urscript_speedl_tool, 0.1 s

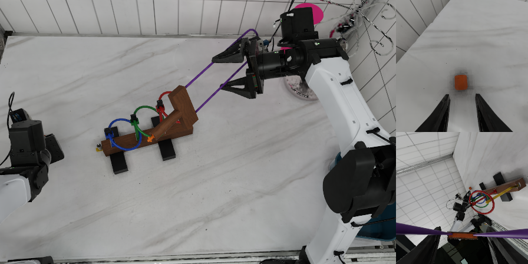R 91 586 426, -91 40 7, 35 86 -38, 73. L -365 796 325, -31 73 61, 89 1 45, 41. Camera 849, 6 90 42, 100 -6 0

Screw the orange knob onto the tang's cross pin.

speedl(in_tool([0.000, 0.000, 0.000, 0.00, 0.00, 0.00]), a=5) # right
rq_move(85) # right
speedl(in_tool([-0.005, 0.000, 0.045, 0.03, 0.01, -0.05]), a=5) # left
rq_move(144) # left
